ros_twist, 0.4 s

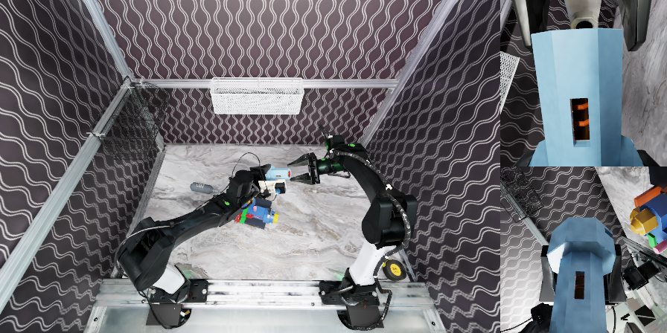R 353 -103 274, -5 97 -25, -50 -24 -83, 54. L 360 -20 248, 74 -62 -25, -48 -24 -84, 62. Camera -104 45 890, 62 1 -79, 1 -100 0

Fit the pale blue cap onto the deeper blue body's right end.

right_twist: {linear: {x: -0.001, y: 0.018, z: -0.003}, angular: {x: -0.01, y: -0.02, z: 0.00}}
right_gripper: {position: 0.056}
left_twist: {linear: {x: -0.002, y: -0.001, z: -0.005}, angular: {x: 0.01, y: 0.01, z: 0.00}}
left_gripper: {position: 0.021}
